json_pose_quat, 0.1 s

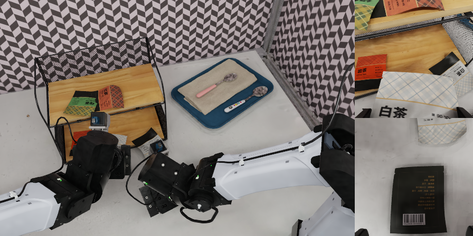R 243 -63 55, 56 17 -81, 24 -97 -3, 91. L 338 50 131, 81 -22 -54, -26 -96 -1, 77. Camera -117 4 745, 63 -17 -76, -26 -96 0
{"right": {"position": [0.243, -0.063, 0.055], "rotation": [0.053, -0.946, -0.112, -0.300], "gripper": 0.091}, "left": {"position": [0.338, 0.050, 0.131], "rotation": [0.059, 0.869, -0.120, 0.476], "gripper": 0.077}}

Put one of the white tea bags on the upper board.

{"right": {"position": [0.257, -0.054, 0.057], "rotation": [0.065, -0.941, -0.122, -0.309], "gripper": 0.092}, "left": {"position": [0.327, 0.044, 0.154], "rotation": [0.058, 0.889, -0.160, 0.425], "gripper": 0.075}}
